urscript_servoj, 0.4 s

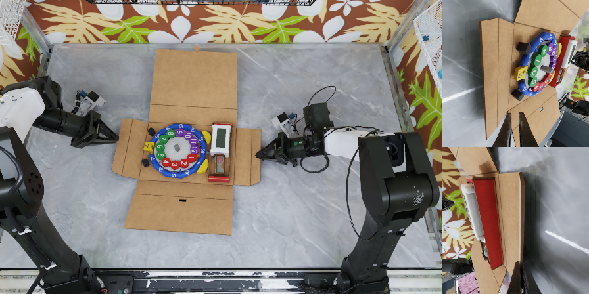R joints 7 116 59 -15 -55 20, 347 -120 19, 5 84 -54, -4 -54 -84, 2. L joints 14 120 89 -71 43 16, 370 279 83, 2 -70 -72, 5 -71 70, 5. Camera -4 -2 854, 41 -1 -91, -1 -100 0
servoj([0.1289, 2.0203, 1.0232, -0.2656, -0.9651, 0.3452]) # right
rq_move(248) # right
servoj([0.2516, 2.0898, 1.5498, -1.2341, 0.7507, 0.2748]) # left
rq_move(242) # left

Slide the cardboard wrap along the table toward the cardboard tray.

servoj([0.0009, 2.0248, 1.1136, -0.6211, -1.0251, 0.0327]) # right
rq_move(255) # right
servoj([0.2260, 2.0768, 1.3575, -1.1383, 0.9160, 0.3583]) # left
rq_move(245) # left
